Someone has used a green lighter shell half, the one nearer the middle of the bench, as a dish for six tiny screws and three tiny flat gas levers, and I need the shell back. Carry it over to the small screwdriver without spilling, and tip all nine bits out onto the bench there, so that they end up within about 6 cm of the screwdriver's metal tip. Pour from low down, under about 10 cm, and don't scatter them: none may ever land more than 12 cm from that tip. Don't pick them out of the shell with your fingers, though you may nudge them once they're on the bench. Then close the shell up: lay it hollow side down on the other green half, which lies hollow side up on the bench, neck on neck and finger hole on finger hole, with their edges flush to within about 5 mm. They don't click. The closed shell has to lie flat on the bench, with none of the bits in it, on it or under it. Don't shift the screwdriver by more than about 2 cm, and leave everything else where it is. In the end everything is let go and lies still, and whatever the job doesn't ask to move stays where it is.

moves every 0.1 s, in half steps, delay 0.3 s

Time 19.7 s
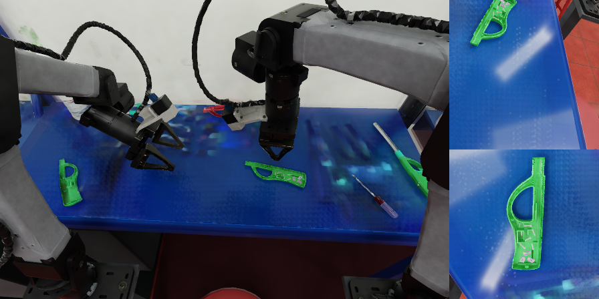C552 R527610336508600497526500596069 L473618337584547475491467406085

R514508500497500489500 L500476497499496493500
R513506502497500489500 L500478497500496494500
R513506502497500489500 L500478497502496493500
R513506502497500489500 L499478499502496493500
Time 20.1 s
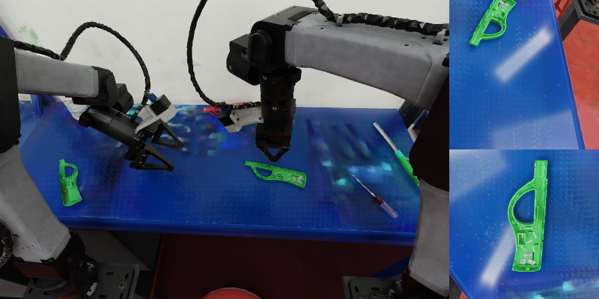C552 R526610336510599497526501597069 L472618336585547475491467406085

R513506502497500489500 L499478499502496493500
R511506503497500489500 L499478499502496493500
R510506502497500491500 L499478499500496494500
R508506500499502493500 L499478499500496494500
R508504500499502493500 L500480497500496494500
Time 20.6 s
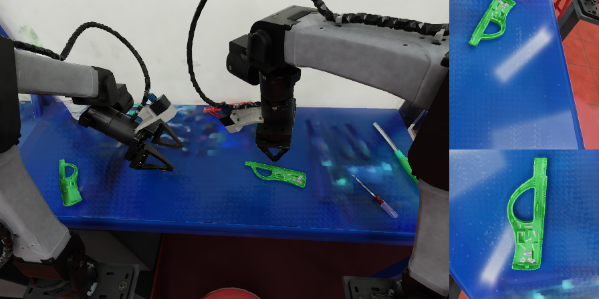C552 R526610336512599496526501597069 L472618336585547475491467406085

R508504500499502493500 L500480497500496494500
R508504500499500493500 L500480497501496496500
R508504500499500493500 L499480499501496496500
R508504500499500493500 L499482499
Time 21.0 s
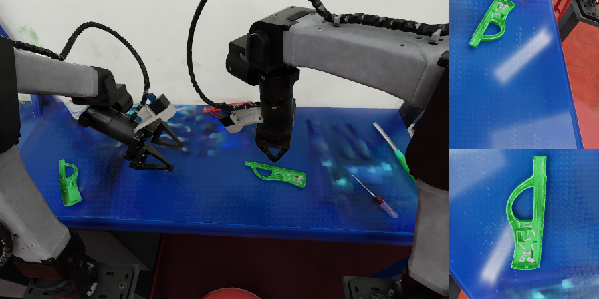C552 R527611336512599496526501597069 L472618336585546475491466406085

R508504500499500493500 L500482500
R508504500499500493500 L500482500
R507504499497500494500 L500482500
R504504499 L500482500
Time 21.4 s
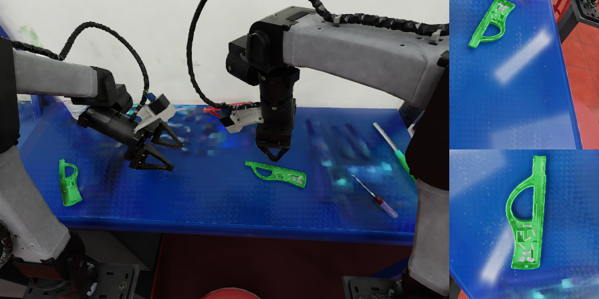C552 R527611336513599496526500597069 L472617336585546475491467406085

L500482500
L500486500
L499492499
hold
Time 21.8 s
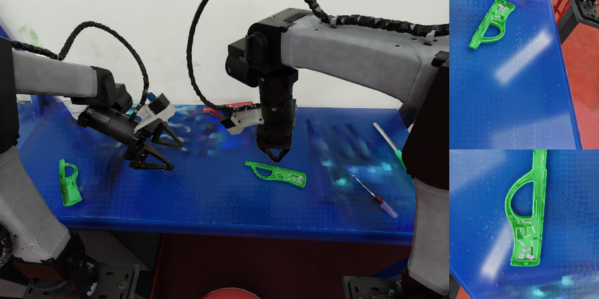C552 R528611336515599495526501597069 L472617336586546476491467406085

hold
hold
hold
R499512501500500497500
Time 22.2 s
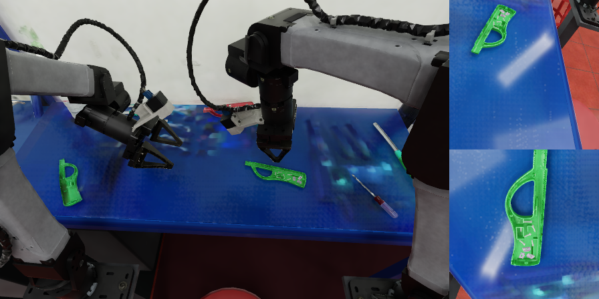C552 R528611336515599495526501597069 L472615336586545477491468406085

R496522501499500493500
R491550503498500483500
R487574504495500477500
R491564505498500480500
R493560507499502482500
R494548511503502486500
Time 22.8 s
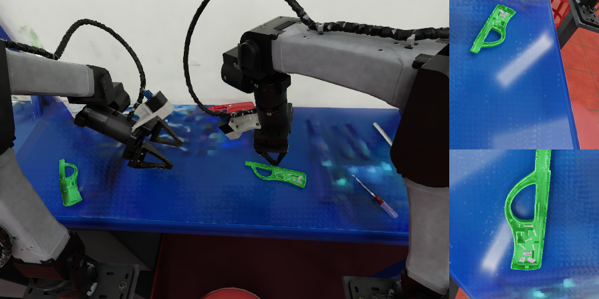C552 R527616336521598493525501597069 L472615336586545477492468406086

R491546511503502489500
R494546508502500490500
R496538507
R496530510
